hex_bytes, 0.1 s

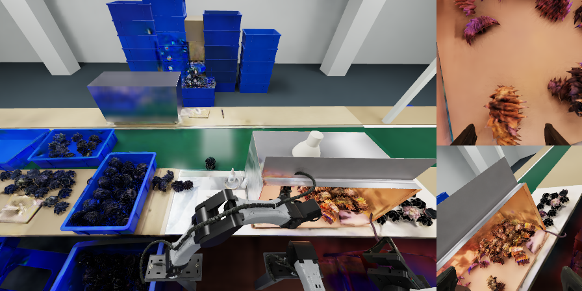R 411 436 82, 67 17 72, 60 45 -66, 93. L 269 706 329, 14 78 61, 97 2 -26, 63. Camera 805, 1 71 71, 100 -1 0

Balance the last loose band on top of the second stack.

8008008008008008000007CE80D7C07ED8068184F7
